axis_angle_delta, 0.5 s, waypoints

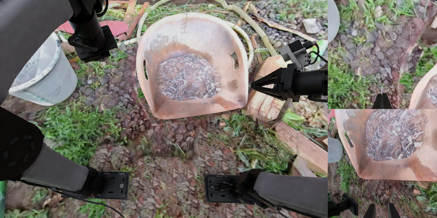R 284 -255 208, 33 65 -69, 0 -73 -69, 17. L 377 211 208, 22 18 -96, 49 -87 -5, 1. Camera 55 4 598, 36 2 -93, 3 -100 -1

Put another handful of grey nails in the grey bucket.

right rotation: 0.24 -0.24 0.94 0.1; gripper: 1.7
left position: -0.7 21.2 6.3; rotation: 0.25 -0.89 0.37 8.5; gripper: 0.0
